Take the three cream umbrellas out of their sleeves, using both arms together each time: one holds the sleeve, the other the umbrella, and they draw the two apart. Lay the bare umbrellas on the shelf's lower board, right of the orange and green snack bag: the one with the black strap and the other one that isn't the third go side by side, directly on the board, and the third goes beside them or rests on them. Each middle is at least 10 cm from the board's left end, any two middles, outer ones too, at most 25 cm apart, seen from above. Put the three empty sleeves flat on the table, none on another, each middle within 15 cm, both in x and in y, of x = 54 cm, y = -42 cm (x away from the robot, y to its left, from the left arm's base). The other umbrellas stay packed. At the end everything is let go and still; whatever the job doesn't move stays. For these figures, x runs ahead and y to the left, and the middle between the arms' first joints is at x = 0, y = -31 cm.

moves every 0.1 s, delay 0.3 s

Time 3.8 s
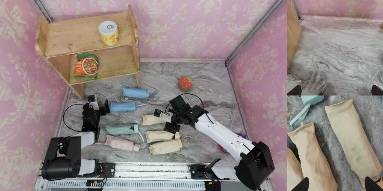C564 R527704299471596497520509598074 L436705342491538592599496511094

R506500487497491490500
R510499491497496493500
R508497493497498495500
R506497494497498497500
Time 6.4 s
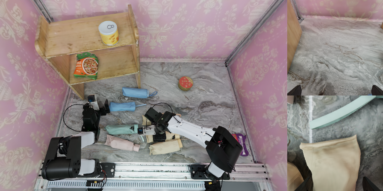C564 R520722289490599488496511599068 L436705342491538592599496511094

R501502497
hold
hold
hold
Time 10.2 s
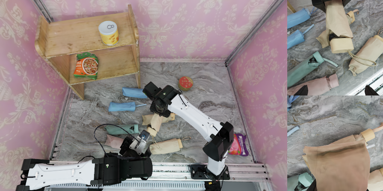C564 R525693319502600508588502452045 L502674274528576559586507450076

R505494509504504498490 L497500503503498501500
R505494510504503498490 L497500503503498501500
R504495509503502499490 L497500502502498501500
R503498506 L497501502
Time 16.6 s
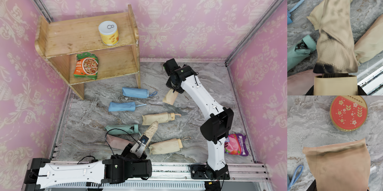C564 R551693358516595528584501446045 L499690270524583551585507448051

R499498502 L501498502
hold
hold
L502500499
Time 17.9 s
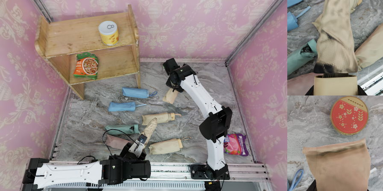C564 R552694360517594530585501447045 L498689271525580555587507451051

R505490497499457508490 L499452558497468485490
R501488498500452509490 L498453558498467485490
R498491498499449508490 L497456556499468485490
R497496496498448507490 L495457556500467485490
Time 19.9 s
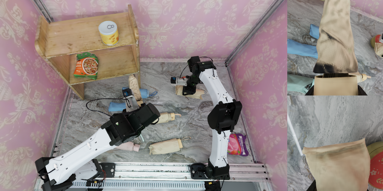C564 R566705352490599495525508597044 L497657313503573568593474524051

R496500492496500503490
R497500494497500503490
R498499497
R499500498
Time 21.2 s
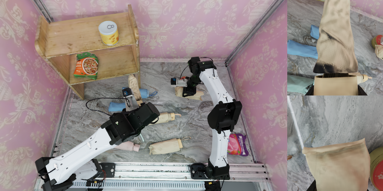C564 R565706349486599490523513597044 L495657316500573568594476526051

R500526507504500499490 L499505573503510496490
R500521508504500499490 L504501574504512495490
R500521506503500499490 L505497576506512494490
R500521505 L506495571506512494490
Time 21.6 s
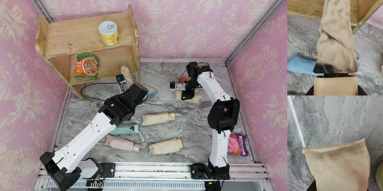C564 R565716348487598488523515596044 L486662337495574567593479530051

R500522503 L506496567506511494490
R501517502 L509498551506511494490
R501511501 L512501538506510494490
R501505501501500499528 L514505524505509494490
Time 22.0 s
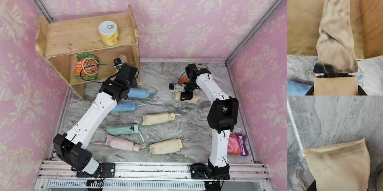C564 R565721350486599490523513596044 L482665360498574568594479526051

R501503501501500499528 L515506519505508494490
R501503500500500499520 L514504517505506494490
R501503500 L513505513504505494490
R501503499 L512506507502505495514
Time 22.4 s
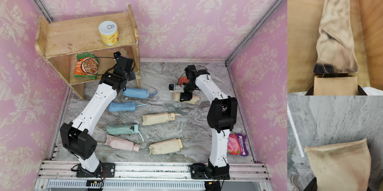C564 R565722350486599490523512597070 L481667368501573569595478522051

R501503499 L512506504501505495511
R501503499 L512506503500504495508
R501503499 L511510500498504496500
R501503499 L509512498497504497500
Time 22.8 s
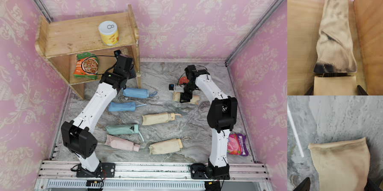C564 R565722350486599490523512597070 L482666372503569572595476520062

R501503499 L508511498497503497500
R502487500 L508500488497502498500
R504472501 L508490478497501499500
R503445494502499499500 L510472460
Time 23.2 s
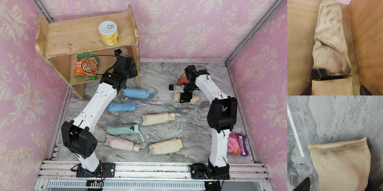C564 R565723350487599490523513597070 L483666372506568573595473518062

R502423488504498499500 L512453441
R493426461507495499517 L514440426
R483430440512492499517 L510431422
R473447421515490499509 L491449427504507506500
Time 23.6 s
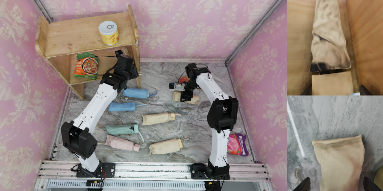C564 R566716349488599489523513596070 L487665366508571570595474517062

R463462424518489499500 L475473432504517514500
R462477431520490500500 L463498441505528521500
R464483437521492501500 L463507451507537525500
R465488438521494502500 L471505464509536522500
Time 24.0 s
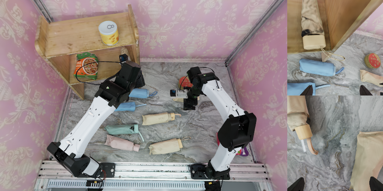C564 R559699324491599496512505599087 L491648344515568572596473505062

R465490438522494504500 L483498473511534517500
R465495437521495505500 L496491484510525511500
R466499437520497505500 L501490491507516506500
R464500438520499507500 L502490496505509503500
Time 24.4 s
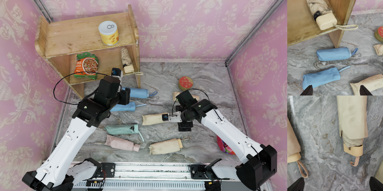C564 R548698298492599510496490599087 L479653331522570568597494475062

R464501439520500508500 L500491496504504501500
R470499452517503509500 L498491497503502501500
R475496465514506510500 L497492497
R484492488510510510500 L497492497
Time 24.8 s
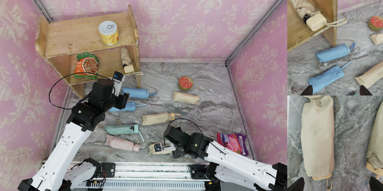C564 R537703271489597524478474594087 L480653329528568567592499462062

R490492500507510508500 L497493497
R494493506505508507500 L498495498
R494493506504505506500 L499497499
R494494504503503505500
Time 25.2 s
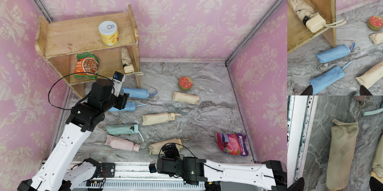C564 R532703261486593533480465591087 L480652329529567568592501461062

R494493503502502505500
R495494502502502504500
R496495501501501504500
R497495500501500503500
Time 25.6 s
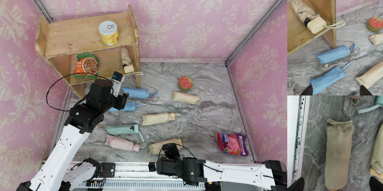C564 R531703263486592536484462591087 L479651328529567569592501461062

R498496500
R499497499
hold
hold
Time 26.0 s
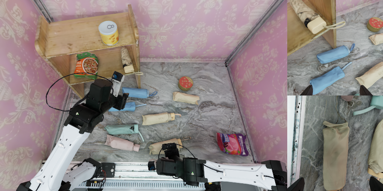C564 R530702263483591537486460591087 L479651328529567569592501461062

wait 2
R499503504495500499500
R498506507490500498500
R496511513481501496500
R492515516473500495500
R488519515469499496500
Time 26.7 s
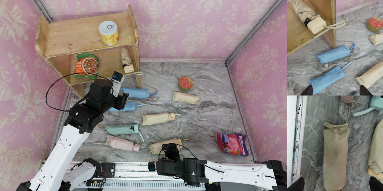C564 R531702264484592535487463592087 L479651328529567569592501461062

R487522511466497497500
R488529500473494498500
R488534493481494500500
R489532489489494502500
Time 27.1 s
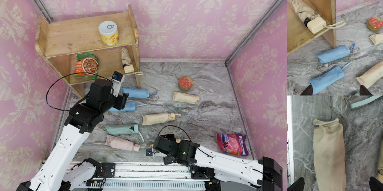C564 R530708273491599512493487599087 L479651328529567568592501461062

R491530491493495502500
R493529493495497501500
R493528494496497501500
R495521494496498501500
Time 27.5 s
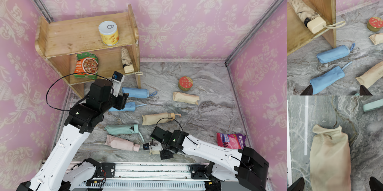C564 R527717272491600499491500600087 L479651328529567568592501461062

R497513494496498501500
R498507494496498500500
R500506493496498500500
R501507493495498499500
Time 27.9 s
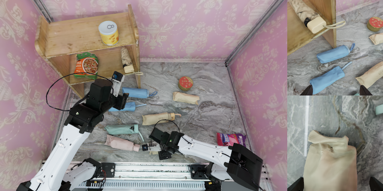C564 R526722273490599499490500600087 L479651328529567568592501461062

R502507493495498499500
R503507493496498498500
R503504495497499498500
R502502498
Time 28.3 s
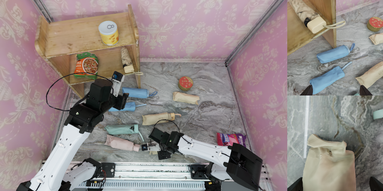C564 R525723272489599498489501599087 L479651328529567568592501461062

R502501499
hold
hold
hold
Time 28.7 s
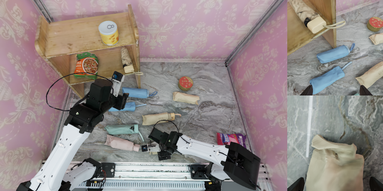C564 R525724271490599495488504599087 L479651328529567568592501461062

R500499501501500500460
R500499501501500500460
R500499501501500500460
R500499501501500500474
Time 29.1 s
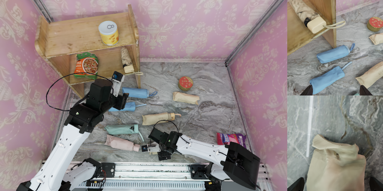C564 R525724271490599495488504599068 L479651328529567568592501461062

R500499501501500500476
R500499501501500500477
R500499501501500500477
hold
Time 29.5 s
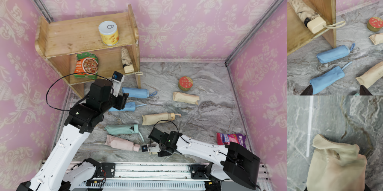C564 R525724271490599495488504599049 L479651328529567568592501461062

R501485502
R502471503501501500490
R502444506
R499420511502501503490
R496414522502511503490
R501422530501521501490
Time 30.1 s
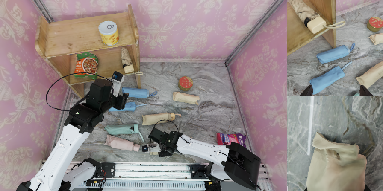C564 R526719271493600494488505599049 L479651328529567568592501461062

R506453534498535497490
R508478535497545496490
R506497536496551496490
R503500539497555498490
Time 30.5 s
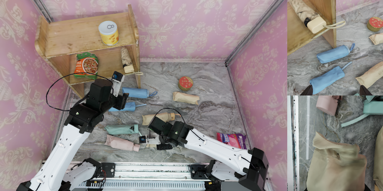C564 R521693281484599501503500600049 L479651328529567568592501461062

R500494541500557500490 L504503488500500500519
R498490542502559502490 L508507476499501499519
R500490539502559503490 L514514453498502499510
R504492536502559502490 L517518436498503499500
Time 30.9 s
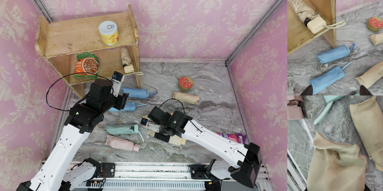C564 R523694291491600502550502587049 L479651328529567569592500461071

R508493535502560502490 L517521428497502499500
R508493535502560501490 L514524428497500500500
R508493535503560501490 L512528431496497501500
R509493535503560501490 L510531433495495502500
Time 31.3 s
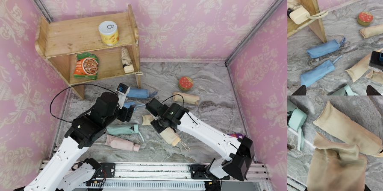C564 R522693302493599508588502548049 L488654310536566565588498453080

R510493533503560501490 L512537443496493502500
R512493532503560500490 L514543452497491502500
R512494527502552500490 L512544473499489503500
R512495522502544499490 L512539491500489502500
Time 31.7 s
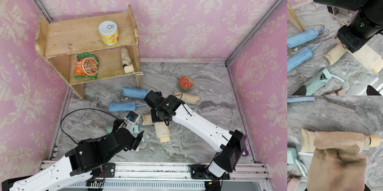C564 R523692312499599511600502495049 L498660283543568559583495444080

R511496513502530499490 L504524504502489500500
R509495507502518499490 L500510506503492498500
R507495504502510499490 L498500505503495498500
R505495504502506499490 L497501504503497499500
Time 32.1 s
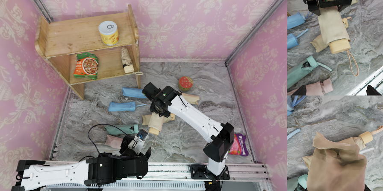C564 R525692320504599512588502453048 L503674275537572558586498449080

R504495506502505499490 L495503503502498501500
R503495506502504500490 L495503503502498501500
R503496506502503500490 L495504502
R503499504 L496503501
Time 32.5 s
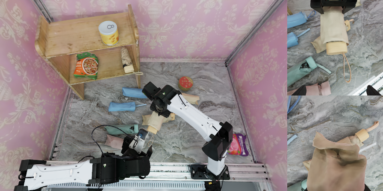C564 R526692320505599511585502448048 L504673276538570560587495452080

R502500502 L497501500
hold
hold
hold
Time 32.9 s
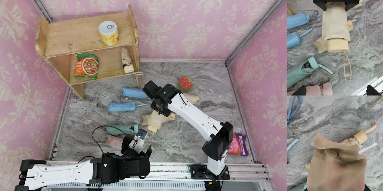C564 R527691321506599513584502445048 L503674276536570562588496453080

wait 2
L505505508499500500500
L511509516499499498500
L522520528498499496500
L532529537497500495500
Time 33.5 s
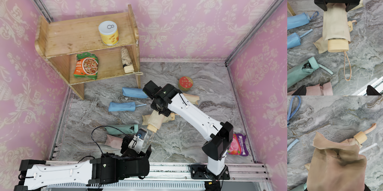C564 R527691321506599513584502445048 L503674276536570562588496453080

L535533532498502495500
L535531524499504494500
L531522515500506493500
L527517514500505493500
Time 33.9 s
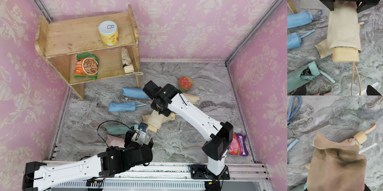C564 R527691321506599513584502445048 L506684287531571563591496460080

L520507510501504494500
L516501506501504495500
L511498503500503496500
L508498502500503497500
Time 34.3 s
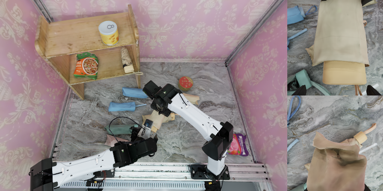C564 R527691321506599513584502445048 L512692291534571562590493458080

L506500502
L505501502
L504501501
L503501501
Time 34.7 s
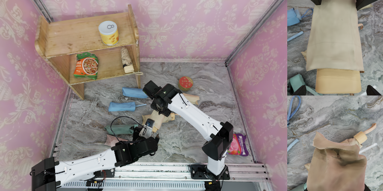C564 R527691321506599513584502445048 L514691291537569562590491456080

L502502500
hold
hold
hold
